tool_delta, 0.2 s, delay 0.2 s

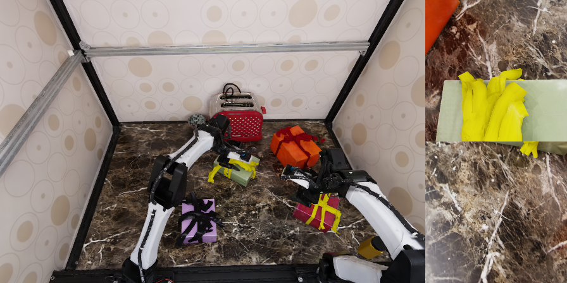R 300 737 391, -40 85 34, 44 -15 89, 71. L 116 769 536, 69 72 -6, -46 37 -81, 71. Camera 877, 0 77 64, 100 0 0

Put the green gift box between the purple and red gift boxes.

R601534576494506511499 L420492407506482510499
